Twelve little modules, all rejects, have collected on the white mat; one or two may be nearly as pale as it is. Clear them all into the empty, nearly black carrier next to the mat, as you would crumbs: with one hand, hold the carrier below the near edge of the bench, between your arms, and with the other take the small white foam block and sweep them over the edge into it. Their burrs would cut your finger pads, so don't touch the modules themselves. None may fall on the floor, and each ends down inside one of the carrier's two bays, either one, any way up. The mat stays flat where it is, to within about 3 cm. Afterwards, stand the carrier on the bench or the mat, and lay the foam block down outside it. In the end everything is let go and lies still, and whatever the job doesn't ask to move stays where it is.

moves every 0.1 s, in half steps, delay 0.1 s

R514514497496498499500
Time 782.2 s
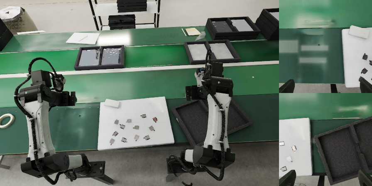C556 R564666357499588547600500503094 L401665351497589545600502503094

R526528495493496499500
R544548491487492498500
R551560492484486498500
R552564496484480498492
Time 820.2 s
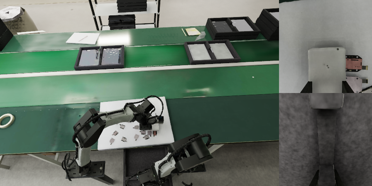C556 R515761273500600502495498600018 L511732341542591502497504400039

L488514419497492503490
L491514433496496504490
L492516435496496504490
L491516436497494503490
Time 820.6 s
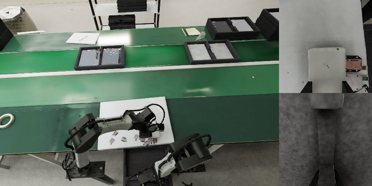C556 R515761273500600502495498600018 L511733329542591502497503400039

L488514448499494504490
L478518435496498510490
L468520433493500515490
L467520452494498514490
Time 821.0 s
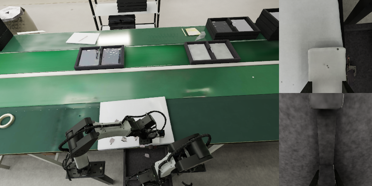C556 R515761273500600502495498600018 L510733320541591501497503400039

L474496453494502511490
L479472464497502508490
L482460479499506504490
L487458493501510501490
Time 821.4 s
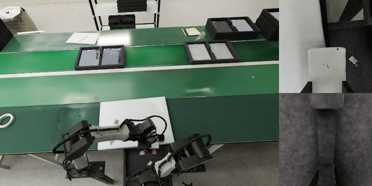C556 R515761273500600502495498600018 L509730314540592500495502400039

L480476528500508503490
L473490552499508504490
R486500500 L463498573497506506490
R470500498 L460502579496506504490
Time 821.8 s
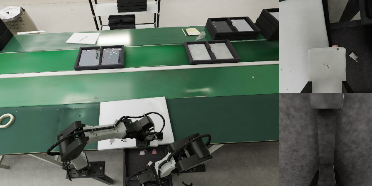C556 R515761273500600502495498600018 L507726316541591500493503400039

R453500498 L464504575496508504490
R438500494 L464512569494510506490
R438500494 L464520566491510508490
R446500497 L461524566489510508490
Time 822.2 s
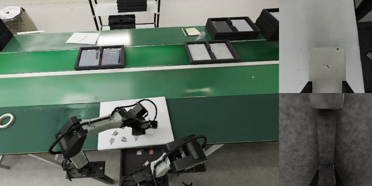C556 R508761273499600502497498600018 L501723333542591504496506400039

R453500498 L461524566489510508490
R472500500 L461522566487510507490
R490500501500496494490 L463522565487510507490
R506502503501496493490 L463524562486510506490
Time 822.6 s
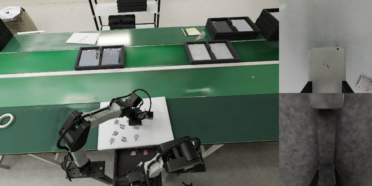C556 R500761272496600501497499600018 L496723347541591504496507400039

R508502503501498493490 L461526560486510506490
R510502502501496493490 L465526562486510503490
R510502502501498493490 L471524565487510498490
R510502502501498493490 L481524538487510498490
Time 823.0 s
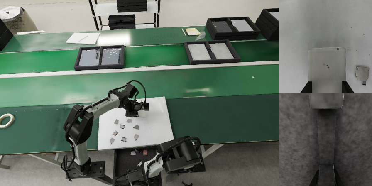C556 R500761273496600501497499600018 L491722361541591505495507400039

R510502502501498493490 L483536537487506498490
R510502502501498493490 L481548541487504498490
R510502502501498493490 L480556559487500498490
R508502500501498493490 L480552548489500500490
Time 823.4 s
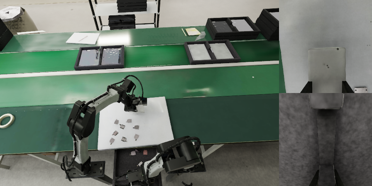C556 R500761273496600501497499600018 L488724370543590505495508400039

R503502500500498494490 L481554518490500501490
R500500500 L489554489491500503490
L492552463491500503490
L492550443491500503490
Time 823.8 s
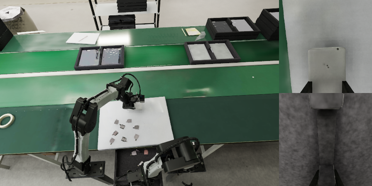C556 R502762273499600502496498600018 L485729375542591505498507400039

R497498497 L496530425493500501490
R497498497 L501508415
R496498499 L501510398493498501490
R497498497 L498516426493498504490
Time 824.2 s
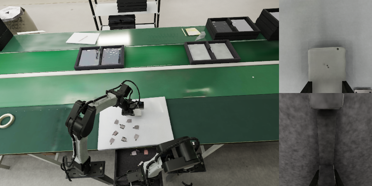C556 R502762273499600502496498600018 L484732364542591504497505400039

R497498497 L495514438496494501490
L492514435496494501490
L490514415496494501490
R497500497 L495514432494496503490
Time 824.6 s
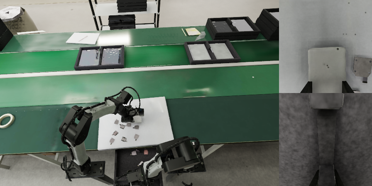C556 R502762273499600502496498600018 L483732353542591504498505400039

L495516432494496503490
L492516432496494504490
L490516415496494504490
L492516432493494504490
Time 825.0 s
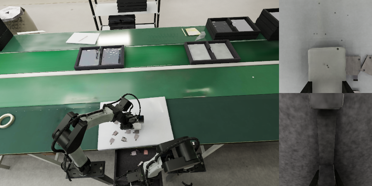C556 R501762273499600502496498600018 L483732341542591503498505400039

L492516435493492504490
L489518432496492504490
L485516414496494504490
L484518401493496507490
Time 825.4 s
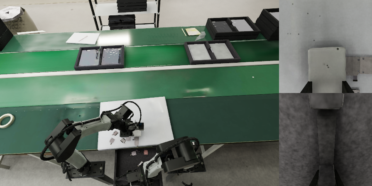C556 R501762273500600501496499600018 L483732330542591503498505400039

L486518435493494507490
L477520442491494511490
L467520437489496517490
L465520442489498517490
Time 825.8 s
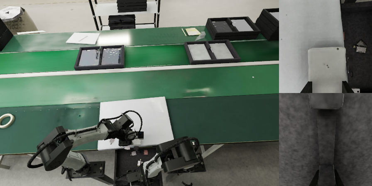C556 R501762273500600501496499600018 L482733319541591502498503400039

L472496446490502513490
L476474456494502508490
L485464473499510504490
L493462490500518500490
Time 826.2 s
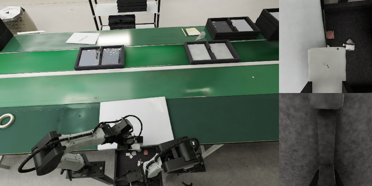C556 R501762273500600501496499600018 L481729312541591500495502400039

L488478528497514503490
L483488554496514501490
R483498500 L475496572493510504490
R469498500 L474506570491512506490
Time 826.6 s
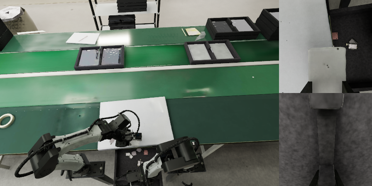C556 R501762273500600501496499600018 L480724318543590502492506400039

R456498498 L478506566490514504490
R456500498 L480504565489514503490
R460500500 L480504565487514501490
R465502501 L480504565486514503490
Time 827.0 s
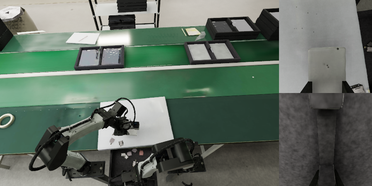C556 R494762272497600501496499600018 L477723331543590503492506401039

R463500502 L477506565484514501490
R463500502 L475508563484514501490
R465500501 L475508558483512500490
R467500501 L478510555482512501490
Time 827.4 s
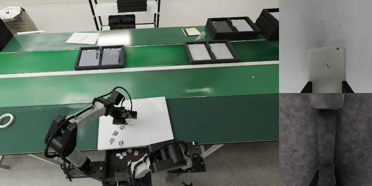C556 R485762272497600501496499600018 L474721348543590502490507401039

R472500500 L478510555482512501490
R486500503 L478512558480512500490
L475512558480510500490
R511502503 L475514555479510498490
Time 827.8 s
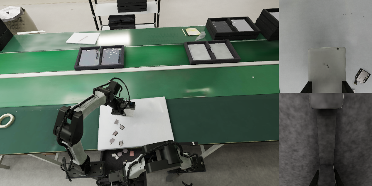C556 R478762271497600501496499600018 L471720362543590501488507401039

R511502503 L480516545482508498490
R510502502 L486520534483506500490
R508502503 L488522523486504500490
R507502501 L491522517486502500490
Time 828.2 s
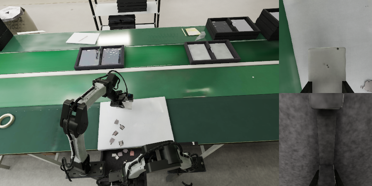C556 R479762272498600501496499600018 L469719374543590502487508401039

R507502501 L490524504486502500490
R507502501 L487528493484500501490
R507502501 L486532486484500504490
R507502501 L485534476484500504490
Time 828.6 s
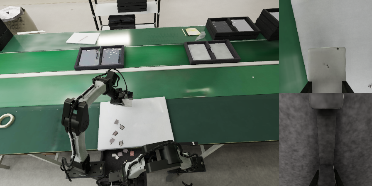C556 R479762272498600501496499600018 L468718378543590503487510401039

R507502501 L483536472483500505490
R504500501 L482536464483500505490
L482532464483500505490
L483528466486500506490
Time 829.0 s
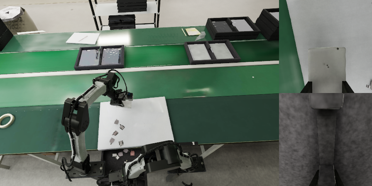C556 R480762272499600501496499600018 L468720376543590501487508401039

L483520469489500506490
L486514472490502504490
L487508479491502503490
L490506484493502501490
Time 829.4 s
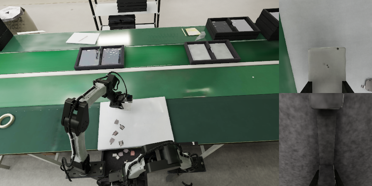C556 R480762272500600501496499600018 L467723373541591498487504401039

L490508484493500501490
L490508484493502501490
L490508484493502501490
L490508484493502501490
L490508484493500501490
L490508484493502501490
L490506484493500501490
L492504486494500503490
L492504486493500501490
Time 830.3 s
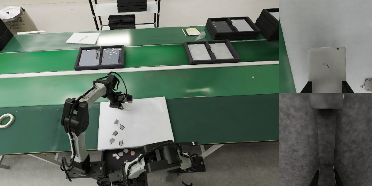C556 R480762272500600501496499600018 L467723373541591497487503401039

L492506486493500501490
L492506486493500501490
L492506486493500501490
L492506486493500501490
L492506486493500501490
L493504487494500503490
L493502490
L494502491
L494502491
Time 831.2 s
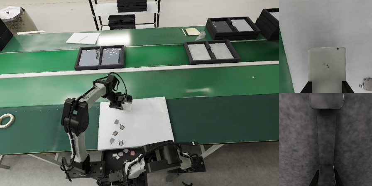C556 R480762272500600501496499600018 L466723372541591497487502401039

L494502491
L494502491
L494502491
L496500493
L496500493
L496500493
L496516501504502499490
L497532508509502497490
L492554500506500497490
L489566494503500497490
L492552483
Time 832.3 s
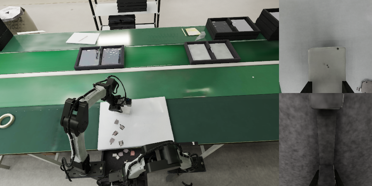C556 R480762272500600501496499600018 L464729369540592494486500401039

L496532479506498497490
L498512460509500497490
L495512432501498499490
L496514445
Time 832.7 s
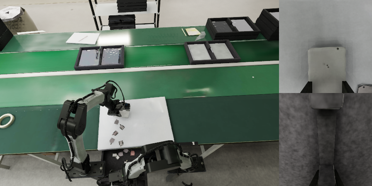C556 R480762272500600501496499600018 L462733364541591498487504401039

L496518436493498501490
L498520426491498503490
L499516436491498503490
L498516424489498503490
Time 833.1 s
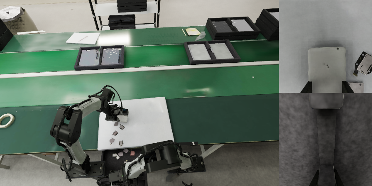C556 R480762272500600501496499600018 L460733355542591500487506401039

L494520419487498504490
L495518432490498504490
L494518422487496504490
L492520418486496506490
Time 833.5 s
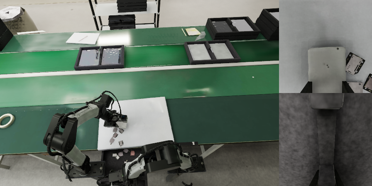C556 R480762272500600501496499600018 L459733346542591499487505401039

L494518431489496506490
L491518422487496507490
L488522414486494508490
L488520428487494507490
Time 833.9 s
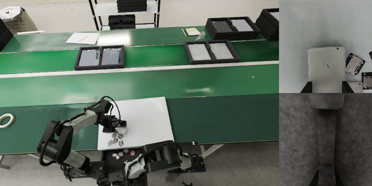C556 R480762272500600501496499600018 L459733336542591499487505401039

L484522418484494507490
L481524412483494508490
L484522423484494510490
L481522415483496511490
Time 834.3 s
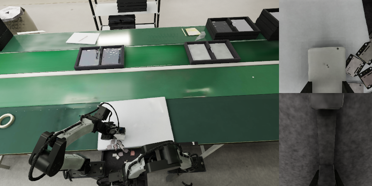C556 R480762272500600501496499600018 L458733326543590500488506401039

L478524406480494511490
L478522415480494511490
L470522406476496515490
L463522399469498519490
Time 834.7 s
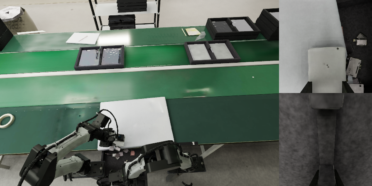C556 R480762272500600501496499600018 L457733318543590501488507401039

L464520409472498520490
L467498418474500517490
L474474436481502515490
L476462456491510508490
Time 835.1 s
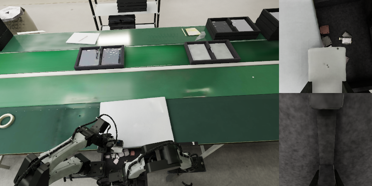C556 R480762272500600501496499600018 L455732308541591495486501401039

L483454483501516501490
L472460520504506499490
L456472541503498497490
L446480553500492497490
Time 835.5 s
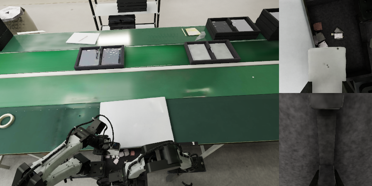C556 R480762272500600501496499600018 L450728307539592496485502401039

L446482553497494497490
L469484534
L470484535499500496490
L463482539500496494490
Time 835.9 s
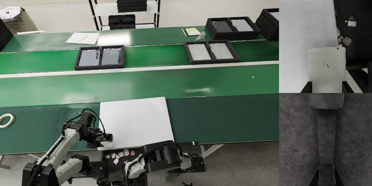C556 R480762272500600501496499600018 L440727315538592500494502400039

L470484535497496494490
L466484539497494494490
L463484542496494493490
L449484553496486493490
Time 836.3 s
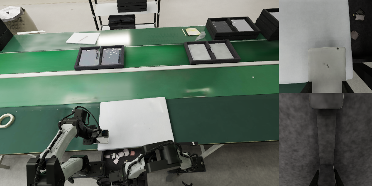C556 R480762272500600501496499600018 L433726321538592503501503400039

L443484559496486493490
L444486555496488493490
L444486555496488493490
L444486555494488491490
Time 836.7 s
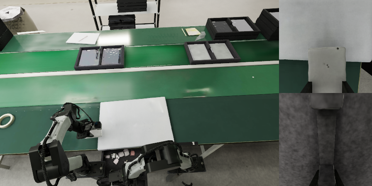C556 R480762272500600501496499600018 L422724330538592507512502401039

L443486556494486491490
L446488553493486493490
L469492534494492491490
L476494527493494490490
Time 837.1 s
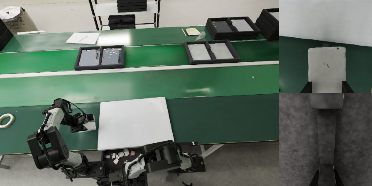C556 R480762272500600501496499600018 L411723340537592511521503402039

L479496521492494491490
L476496527493492490490
L480496525494492491490
L490498515493496490490
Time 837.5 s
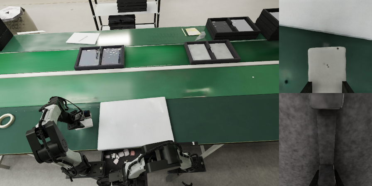C556 R480762272500600501496499600018 L406722344537592512525503403039

L493498513493496490490
L494498511493496490490
L493498513494496491490
L494498514494496491490
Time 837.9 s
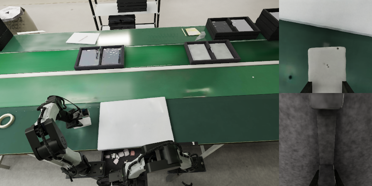C556 R480762272500600501496499600018 L404722346537592513527502404039

L494500514494496491490
L493500515493496490490
L497502511493498490490
L501502507493498490490
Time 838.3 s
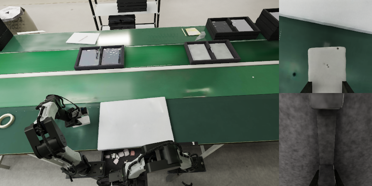C556 R480762272500600501496499600018 L402722348536592514529503404039

L506502503493498490490
L507500501493500490490
L507502501493500490490
L507500501494500491490
L506502503494500491490
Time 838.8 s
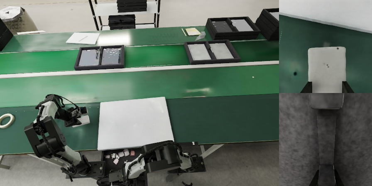C556 R480762272500600501496499600018 L401722348536592514529503404039

L506502503494500491490
L506502503494500491490
L506502503494500491490
L506502503494500491490
L507502501494498491490
L506500500496498493490
L504498499
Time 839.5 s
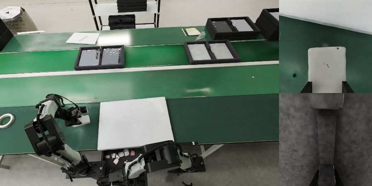C556 R480762272500600501496499600018 L402722348539591512529500404039

hold
hold
hold
hold
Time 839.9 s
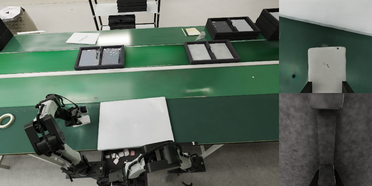C556 R480762272500600501496499600018 L402722348540591512529499404039

hold
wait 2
R514500486 L500518500
R529500472 L500536500
R549500455 L500562500
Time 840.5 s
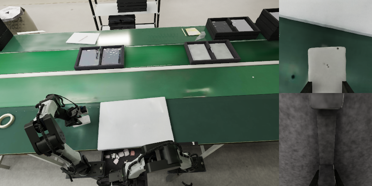C556 R480762272500600501496499600018 L402722348540591511529499404039

R564500440 L499582501
R561494431500504506490 L496580504
R553490428498506510490 L493566513508500506490
R550490431498510510490 L491552514510500507490
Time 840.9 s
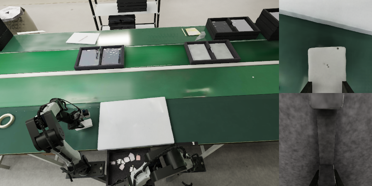C556 R491763263504600503491498600018 L403732346543590507529494405039

R552490433497510508490 L493546513510500507490
R542472448497512508490 L494536508508500506490
R533456462497512506490 L496526507507500504490
R516430479497512506490 L497518506507500504540
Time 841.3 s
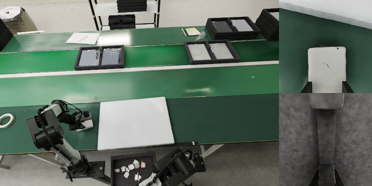C556 R499761253501600502491498600018 L403736348541591509529496404039

R514414494499510501490 L499516504504500504540
R516408502503508497490 L499516501503500503535
R514404500503506497490 L500514500
R516404502503504497490 L500514500
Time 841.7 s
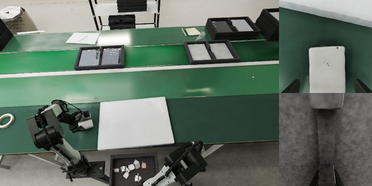C556 R498749251497600500494500600018 L402737348541591510529497404079

R518404504503504494490 L499514501
R520402506504504493490 L499514501
R518402504504504493490 L499494501
R520402506503502494490 L499474501
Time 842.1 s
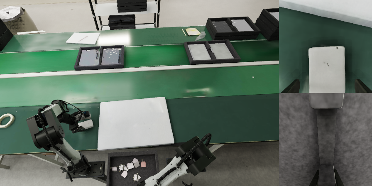C556 R497734251497600500495500600018 L402737348541591510529497404079

R522402514504502496490 L497446500503496503500
R524404521504504496490 L496418501504492504500
R521412541503504494490 L492400500504480504500
R521420558503504494490 L487394496503470503500
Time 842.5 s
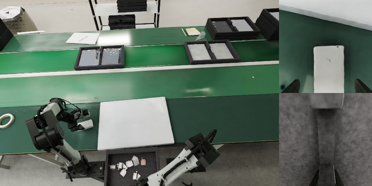C556 R498720251497600500495500600018 L401730349540591512531499405079

R519440579504504496490 L485400490497456500508
R519456588504502496490 L485404487496448499508
R519472591 L483406489497444497509
R516484591503498497490 L483404491497442497505
